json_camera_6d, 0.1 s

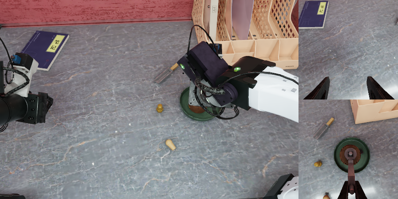R 149 -16 695, 7 -1 100, 100 7 -7, 10. L -275 2 657, 14 -14 98, 98 16 -12, 60. Camera 714, 0 -56 -83
{"right": {"position": [0.149, -0.016, 0.695], "rotation": [0.073, -0.997, -0.017, 0.995, 0.074, -0.066], "gripper": 0.010}, "left": {"position": [-0.275, 0.002, 0.657], "rotation": [0.141, -0.976, -0.164, 0.980, 0.161, -0.117], "gripper": 0.060}}

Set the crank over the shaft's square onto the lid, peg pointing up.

{"right": {"position": [0.150, -0.016, 0.696], "rotation": [0.077, -0.997, -0.017, 0.995, 0.078, -0.065], "gripper": 0.000}, "left": {"position": [-0.275, 0.002, 0.657], "rotation": [0.140, -0.977, -0.162, 0.981, 0.159, -0.115], "gripper": 0.060}}
